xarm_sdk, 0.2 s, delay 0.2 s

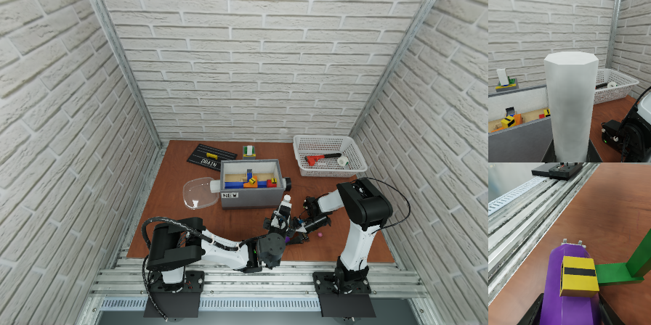R 162 -116 22, -32 85 -40, 94 35 0, 47. L 193 -79 241, 94 -33 2, -33 -94 0, 20. Camera -140 71 865, 65 -1 -76, 0 -100 2
right.set_servo_cartesian([161.7, -116.2, 22.4, -179.7, -66.1, 110.5])
right.set_gripper_position(413)
left.set_servo_cartesian([193.4, -79.0, 240.8, -2.0, -88.9, 162.5])
left.set_gripper_position(177)

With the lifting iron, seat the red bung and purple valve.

right.set_servo_cartesian([166.7, -114.3, 24.3, -180.7, -67.2, 110.5])
right.set_gripper_position(349)
left.set_servo_cartesian([187.3, -92.0, 238.8, -8.9, -89.0, 164.8])
left.set_gripper_position(56)
